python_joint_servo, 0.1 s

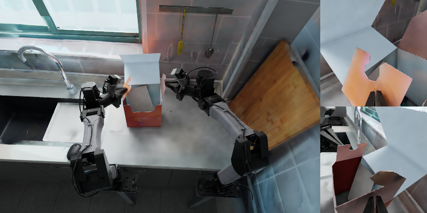R joints 20 89 70 3 -43 -20, 388 21 302, 42 89 -20, 91 -40 13, 4. L joints 17 71 51 -3 53 19, 371 225 264, 76 -60 -26, -62 -79 1, 3. Camera -171 42 967, 54 1 -84, 5 -100 2
right.servo_j([0.354, 1.555, 1.218, 0.050, -0.751, -0.347])
right.gripper.move(0.004)
left.servo_j([0.288, 1.240, 0.883, -0.058, 0.917, 0.331])
left.gripper.move(0.003)

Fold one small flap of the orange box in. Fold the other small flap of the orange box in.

right.servo_j([0.427, 1.571, 1.269, -0.074, -0.636, -0.382])
right.gripper.move(0.003)
left.servo_j([0.160, 1.192, 0.890, -0.100, 0.720, 0.328])
